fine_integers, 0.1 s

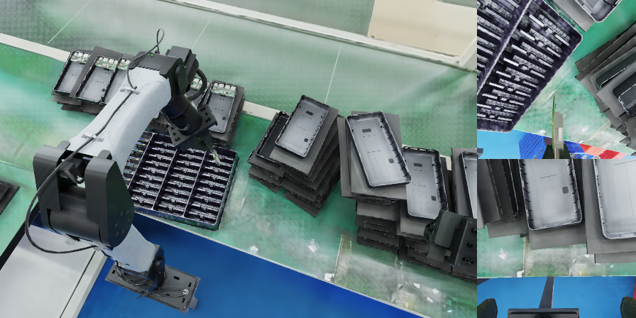R 191 -275 305, 45 0 -89, 0 -100 0, 92. L 298 193 166, 9 -38 -92, 66 -67 34, 6. Camera -32 6 758, 47 16 -87, 34 -94 0
19148,-27512,30492,-30550,57,-7289,9220,29755,19341,16590,25573,10038,-790,580

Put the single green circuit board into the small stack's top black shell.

19161,-27515,30506,-30549,59,-7303,9220,32527,16502,18590,25551,6304,-537,0
